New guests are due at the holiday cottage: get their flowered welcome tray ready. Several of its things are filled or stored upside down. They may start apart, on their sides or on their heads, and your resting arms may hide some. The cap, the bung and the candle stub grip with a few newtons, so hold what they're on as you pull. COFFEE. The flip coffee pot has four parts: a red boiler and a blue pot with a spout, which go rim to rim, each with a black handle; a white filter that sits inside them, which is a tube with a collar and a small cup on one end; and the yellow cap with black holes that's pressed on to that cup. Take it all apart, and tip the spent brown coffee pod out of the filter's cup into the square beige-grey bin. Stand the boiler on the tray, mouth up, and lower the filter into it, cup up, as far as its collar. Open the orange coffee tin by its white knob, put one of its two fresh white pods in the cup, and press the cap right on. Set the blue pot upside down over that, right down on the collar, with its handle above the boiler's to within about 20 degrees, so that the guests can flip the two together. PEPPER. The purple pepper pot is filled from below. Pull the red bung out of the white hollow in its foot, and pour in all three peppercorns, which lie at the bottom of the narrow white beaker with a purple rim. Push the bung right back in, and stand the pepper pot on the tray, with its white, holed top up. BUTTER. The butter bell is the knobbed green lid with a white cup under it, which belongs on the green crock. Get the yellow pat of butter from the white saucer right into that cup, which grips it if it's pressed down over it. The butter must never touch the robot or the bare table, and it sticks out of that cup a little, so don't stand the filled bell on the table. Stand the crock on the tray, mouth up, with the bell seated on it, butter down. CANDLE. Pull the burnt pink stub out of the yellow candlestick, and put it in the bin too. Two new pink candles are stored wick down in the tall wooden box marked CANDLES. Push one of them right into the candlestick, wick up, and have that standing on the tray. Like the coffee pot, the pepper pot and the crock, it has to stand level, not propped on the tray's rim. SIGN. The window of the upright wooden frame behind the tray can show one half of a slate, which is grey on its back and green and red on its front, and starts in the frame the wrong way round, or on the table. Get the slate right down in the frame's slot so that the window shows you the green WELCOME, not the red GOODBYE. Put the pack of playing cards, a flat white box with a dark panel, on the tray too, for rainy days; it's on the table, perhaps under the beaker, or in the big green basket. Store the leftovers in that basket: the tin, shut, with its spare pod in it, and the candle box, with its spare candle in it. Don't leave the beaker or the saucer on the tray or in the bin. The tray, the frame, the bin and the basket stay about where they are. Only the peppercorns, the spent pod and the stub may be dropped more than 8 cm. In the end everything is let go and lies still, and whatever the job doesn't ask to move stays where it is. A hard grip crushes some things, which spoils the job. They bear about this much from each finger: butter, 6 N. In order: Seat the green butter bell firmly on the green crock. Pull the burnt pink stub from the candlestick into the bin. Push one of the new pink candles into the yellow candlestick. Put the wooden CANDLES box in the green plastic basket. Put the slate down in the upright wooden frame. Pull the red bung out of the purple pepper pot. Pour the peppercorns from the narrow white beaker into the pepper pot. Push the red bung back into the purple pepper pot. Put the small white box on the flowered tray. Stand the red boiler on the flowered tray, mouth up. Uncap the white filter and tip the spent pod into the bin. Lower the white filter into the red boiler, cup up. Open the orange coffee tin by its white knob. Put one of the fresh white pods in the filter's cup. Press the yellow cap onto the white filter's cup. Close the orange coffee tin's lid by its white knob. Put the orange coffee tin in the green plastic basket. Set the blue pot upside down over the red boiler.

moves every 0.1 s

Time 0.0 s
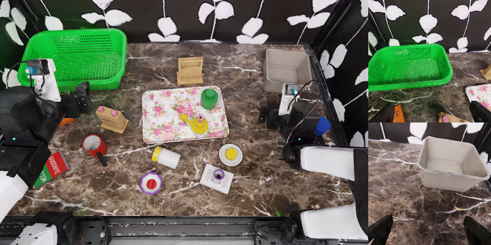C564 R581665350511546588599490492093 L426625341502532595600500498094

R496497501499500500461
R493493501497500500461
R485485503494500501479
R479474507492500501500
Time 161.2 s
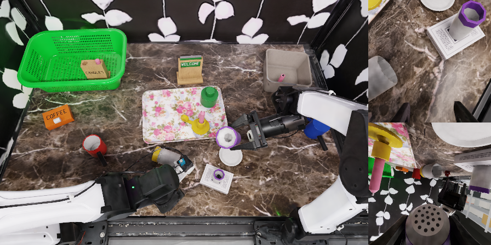C564 R533657313410541487522519404052 L498673284552580529559491420055

L549480511523512471500
L547482510522511472500
L544480509521511472500
L539473509517508475500
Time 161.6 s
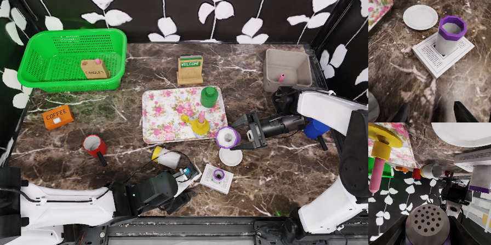C564 R533657313410541487522519404052 L506678285566567533549495413055

L535471508515507476500
L532470508514506477500
L527477506512506480500
L523479505511505482500
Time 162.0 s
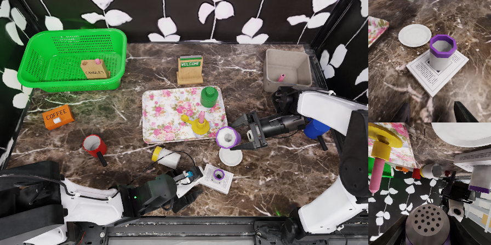C564 R533657313410541487522519404052 L512678287575556535543498410055

L522477504510505483500
L521477503510505483500
L520479502510505484500
L516480502508504486500
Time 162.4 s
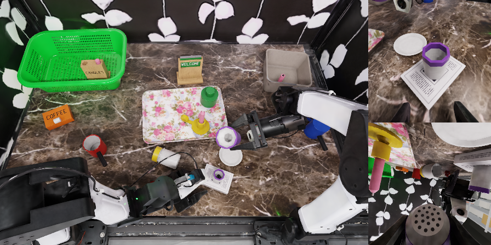C564 R533657313410541487522519404052 L515679287580548535540500408055

L513478502507503488500
L511476502505502489500
L509479502504501490500
L507482501504501492500
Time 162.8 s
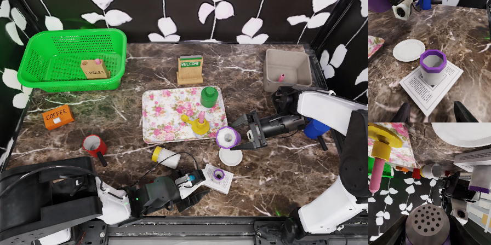C564 R533657313410541487522519405052 L517677287583544535538500408055

L507484501503501493500
L505487501503501494500
L504490501502501495500
L503493500501501497500
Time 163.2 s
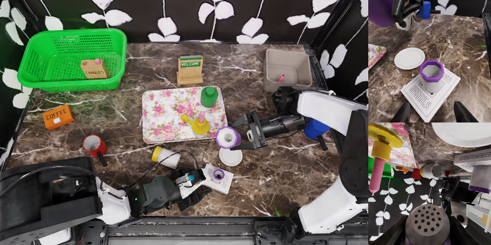C564 R533657313410541487522519405052 L518673287585539535538500407055

L501497500
hold
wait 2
L508504505
L515506508
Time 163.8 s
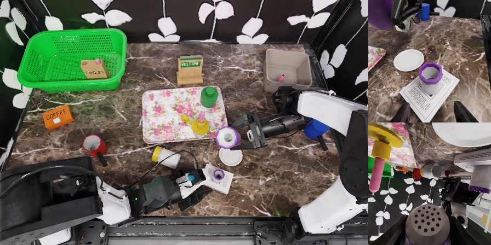C564 R533657313410541487523520405052 L519673288586538534537500407055

L516506509
L517505508
L514505507
L515506506
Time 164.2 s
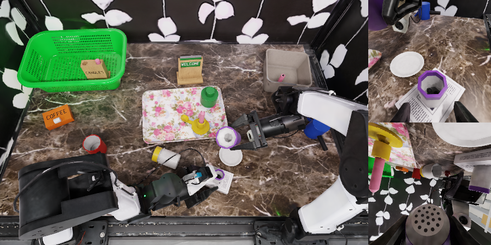C564 R533657313410541487523520405052 L524675290586538534537500407055

L513505506
L510503505
L509502505
L509503505
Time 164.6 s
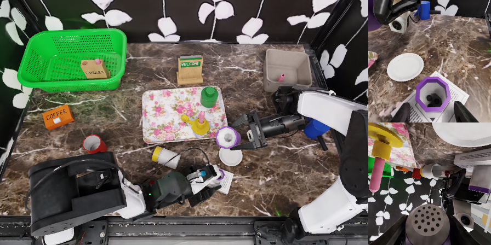C564 R533657313410541487523520405052 L526676291586538534537500407055

L511503505
L510504505
L507503504
L504503503
